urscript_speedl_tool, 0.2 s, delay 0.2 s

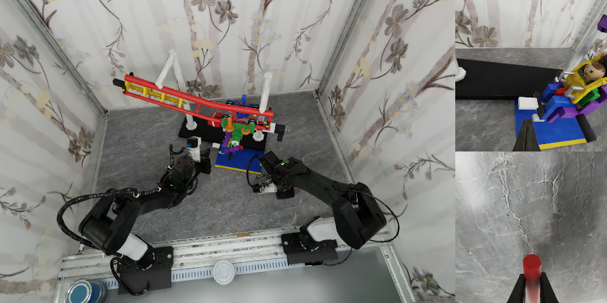R 208 909 353, 20 97 15, -10 -13 99, 14. L -97 814 478, 43 29 86, 90 -24 -37, 0. Camera 961, -2 86 51, 100 2 0

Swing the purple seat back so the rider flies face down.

speedl(in_tool([0.009, -0.003, -0.025, -0.06, 0.26, 0.08]), a=5) # right
rq_move(255) # right
speedl(in_tool([0.004, 0.013, 0.028, 0.00, 0.02, -0.01]), a=5) # left
rq_move(255) # left
